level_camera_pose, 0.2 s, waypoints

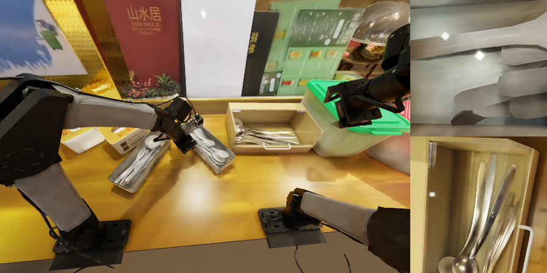R 387 257 328, 20 83 52, 15 50 -85, 70. L -65 494 393, 27 89 36, 64 12 -76, 83. Camera 543, 2 76 65, 100 -3 0
R597564332520583552515550415070 L484624348527589536564512424083

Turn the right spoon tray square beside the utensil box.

R597564332519583552515550415070 L493623356538588528537513408083
